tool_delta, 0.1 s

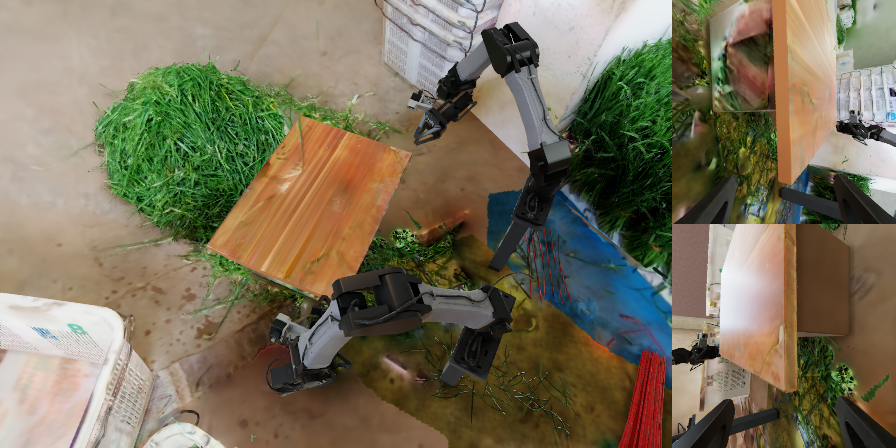R 254 1056 1014, -75 45 -48, 20 85 49, 80. L -35 1044 436, -4 43 90, 23 -87 43, 80. Camera 1365, 0 83 55, 100 0 0

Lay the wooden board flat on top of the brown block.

R502494492496498499501 L497507495502498499501
